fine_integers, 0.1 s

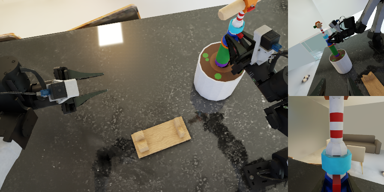R 343 -269 292, 94 28 17, 29 -96 0, 30. L 272 87 350, -1 -99 -10, -90 5 -44, 35. Camera 5 8 844, 39 -2 -92, -24 -97 -8
34278,-26947,29197,-18721,-2743,-22242,2994,27226,8705,34969,10069,-16299,14674,3529

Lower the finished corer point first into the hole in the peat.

33563,-27089,30373,-18426,-2823,-22671,2670,27218,8709,34946,10080,-16304,14655,3550
